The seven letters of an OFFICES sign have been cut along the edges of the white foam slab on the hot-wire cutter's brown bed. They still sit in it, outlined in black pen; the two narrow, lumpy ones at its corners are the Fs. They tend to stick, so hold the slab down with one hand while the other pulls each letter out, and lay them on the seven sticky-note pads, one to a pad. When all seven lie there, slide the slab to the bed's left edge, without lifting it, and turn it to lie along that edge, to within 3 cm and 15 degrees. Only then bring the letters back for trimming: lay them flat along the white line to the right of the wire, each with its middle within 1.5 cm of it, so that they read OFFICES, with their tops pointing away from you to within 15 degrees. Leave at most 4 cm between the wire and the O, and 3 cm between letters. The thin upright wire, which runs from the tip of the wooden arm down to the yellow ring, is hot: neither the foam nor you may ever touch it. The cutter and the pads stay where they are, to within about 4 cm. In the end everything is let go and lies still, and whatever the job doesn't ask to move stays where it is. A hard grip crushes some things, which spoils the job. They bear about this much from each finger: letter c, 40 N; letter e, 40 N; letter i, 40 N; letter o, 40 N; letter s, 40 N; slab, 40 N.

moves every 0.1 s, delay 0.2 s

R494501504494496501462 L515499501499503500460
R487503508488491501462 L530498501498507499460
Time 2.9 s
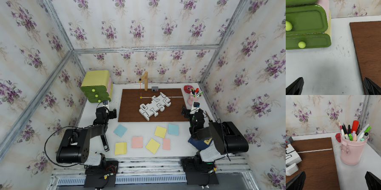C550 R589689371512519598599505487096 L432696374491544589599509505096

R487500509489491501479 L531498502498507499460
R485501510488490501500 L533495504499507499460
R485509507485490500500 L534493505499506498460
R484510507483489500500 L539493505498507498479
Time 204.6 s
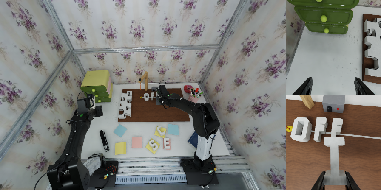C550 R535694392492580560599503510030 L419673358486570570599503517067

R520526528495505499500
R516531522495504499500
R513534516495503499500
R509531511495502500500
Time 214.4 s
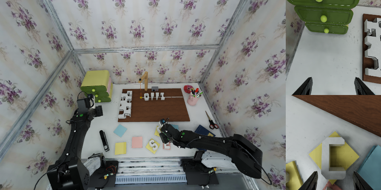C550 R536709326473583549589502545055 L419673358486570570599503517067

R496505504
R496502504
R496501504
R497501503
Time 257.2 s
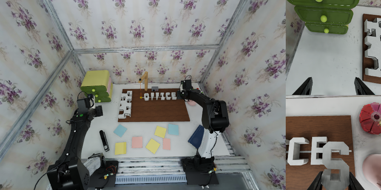C550 R579697405501581559600501497038 L419673358486570570599503517068

R505521507498501502500
R502520505
R500520503
R500521503
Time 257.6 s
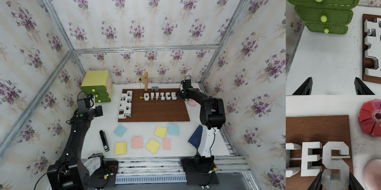C550 R581701408502582557600501495038 L419673358486570570599503517068

R499523503
R500524501
R500527500
R500525499
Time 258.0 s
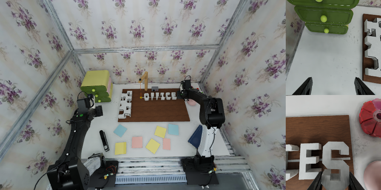C550 R582703409502582557600501495038 L419673358486570570599503517068

R499522499
R499519499
R500517499
R500517499
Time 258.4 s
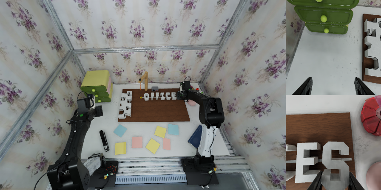C550 R582705409502582557600501495038 L419673358486570570599503517068

R500517499
R499516498
R499511499
R499503500
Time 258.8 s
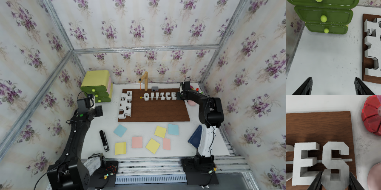C550 R582708409502582557600501495038 L419673358486570570599503517068

R499499501
hold
hold
hold
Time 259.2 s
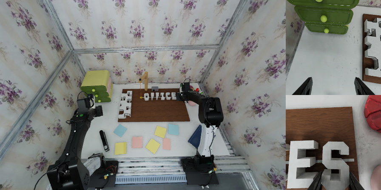C550 R582709409501583556600502495038 L419673358486570570599503517068

R500500500500501500514
R500500500500501500509
R500500500500500500505
hold
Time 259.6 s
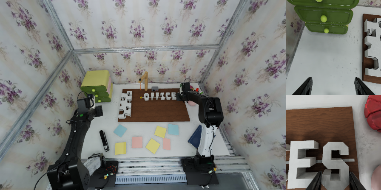C550 R582709409501582557600502495045 L419673358486570570599503517068

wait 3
R500488499
R500475499
R499462494
R497447492
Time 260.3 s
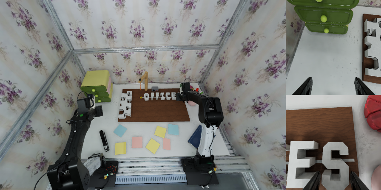C550 R582709409501583556600502494047 L419673358486570570599503517068

R493440482
R489438475504500500500
R488453464506499500500
R488473454507499499500
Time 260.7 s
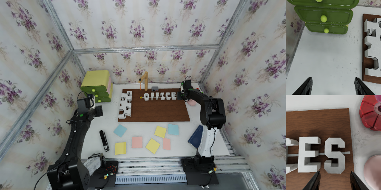C550 R582700406501583555600502494047 L419673358486570570599503517068

R490488464505499499500
R492486471509499499500
R493479475514499499500
R492477470516498498500
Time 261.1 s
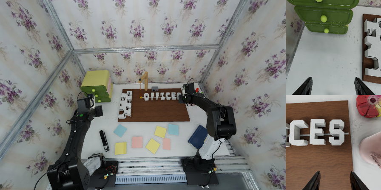C550 R580695391500583556600503495047 L419673358486570570599503517068

R491473472517498498500
R492473480517498498500
R494476482515499499500
R495479487512499499500
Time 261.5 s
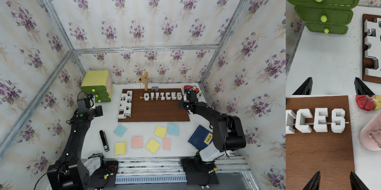C550 R579694379499577563600503497047 L419673358486570570599503517068

R496481490511499499500
R496482492510500499500
R496484492509500498500
R496484494508500498500
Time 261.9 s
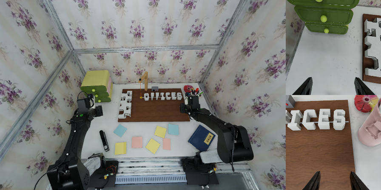C550 R578692373498572569600504499047 L419673358486570570599503517068

R496485495507500499500
R497485495507500499500
R497486494507500499500
R497487495507500499500
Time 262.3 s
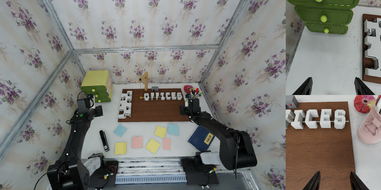C550 R577692370498570572600503500047 L419673358486570570599503517068

R498487498506500499500
R498487501505500500500
R498487502505500500500
R498487502505500500500
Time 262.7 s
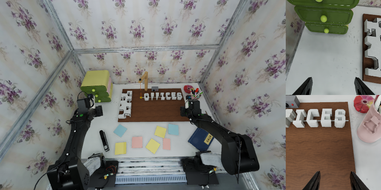C550 R577691368498568573600503500047 L419673358486570570599503517068

R498487502505500500500
R498489502504500499500
R499494501
hold
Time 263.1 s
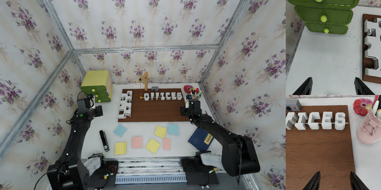C550 R577689368498566575600503500047 L419673358486570570599503517068

hold
hold
hold
hold
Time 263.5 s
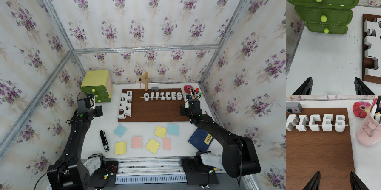C550 R577688368498565576600503500047 L419673358486570570599503517068

hold
hold
hold
hold
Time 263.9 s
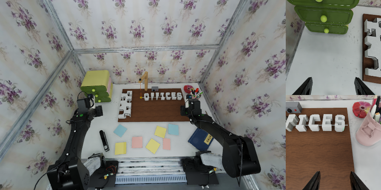C550 R577688368499565576600502500047 L419673358486570570599503517068

hold
hold
hold
hold
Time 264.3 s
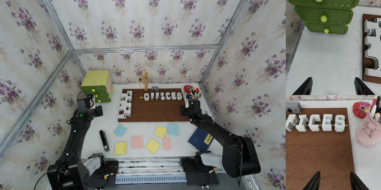C550 R577688368499565576600502500047 L419673358486570570599503517068

hold
hold
hold
hold
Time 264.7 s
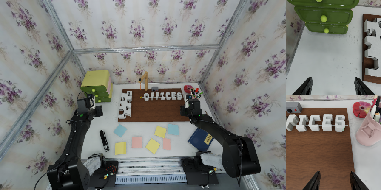C550 R577688368499565576600502500047 L419673358486570570599503517068

done
